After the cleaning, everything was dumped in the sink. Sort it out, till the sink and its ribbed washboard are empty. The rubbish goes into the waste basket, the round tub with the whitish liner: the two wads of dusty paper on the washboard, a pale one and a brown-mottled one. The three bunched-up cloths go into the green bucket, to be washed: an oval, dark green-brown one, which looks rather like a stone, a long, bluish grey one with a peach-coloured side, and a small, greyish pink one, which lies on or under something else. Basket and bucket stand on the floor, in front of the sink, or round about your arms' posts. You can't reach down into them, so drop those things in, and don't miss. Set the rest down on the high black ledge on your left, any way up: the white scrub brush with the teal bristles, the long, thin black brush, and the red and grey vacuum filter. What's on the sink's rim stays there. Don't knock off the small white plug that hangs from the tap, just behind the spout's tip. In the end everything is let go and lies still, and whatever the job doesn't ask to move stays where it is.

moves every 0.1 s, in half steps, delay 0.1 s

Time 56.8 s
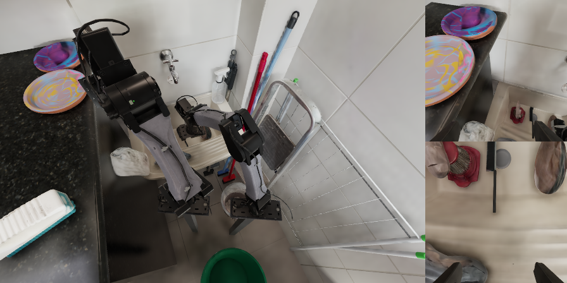C559 R475703384482595525592508538067 L434587351447549570579498561069

R392520569520498511500
R392522567520498511500
R394526563520498511500
R394528561520498511500
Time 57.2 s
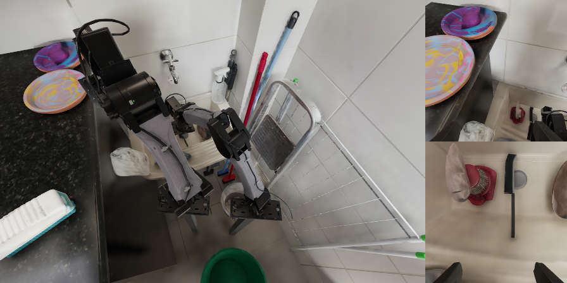C559 R461706391479593528591508541067 L434587351447549570579498561069

R398528559520498511500
R420524548518500509500
R429522542516500509500
R435520540514500506500
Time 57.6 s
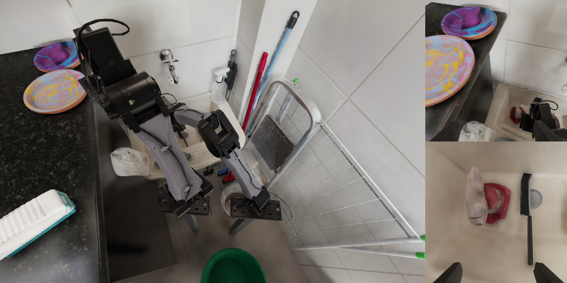C559 R450709396475592532589509544067 L434587351447549570579498561069

R433520542514500508500
R443526532512500504500
R457528521508500502500
R461528517508500500500
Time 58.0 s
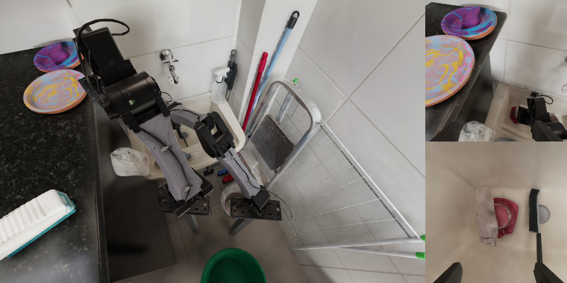C559 R443709401472589535588510546067 L434587351447549570579498561069

R466528515508500500500
R466526515508500500500
R466528515508500500500
R466528515506500500500
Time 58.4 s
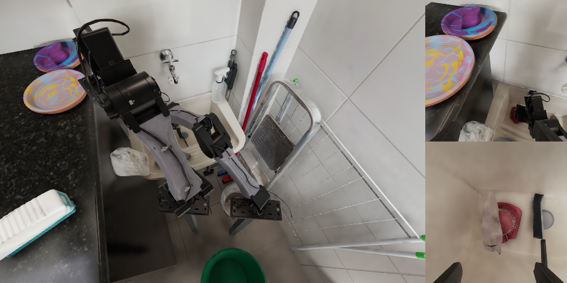C559 R440710402471589536588510546067 L434587351447549570579498561069

R470528513506500500500
R476526509
R480526505
R480524507
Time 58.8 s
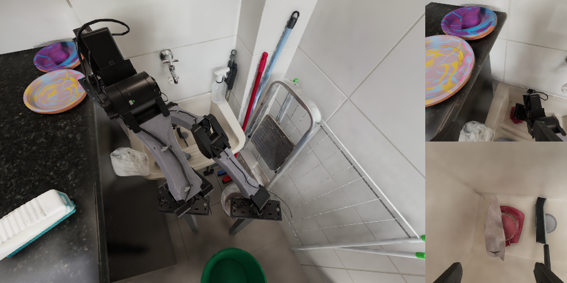C559 R438711403471588537588510547067 L434587351447549570579498561069

R480524507506502500500
R480524507506502500500
R482524507
R484520505
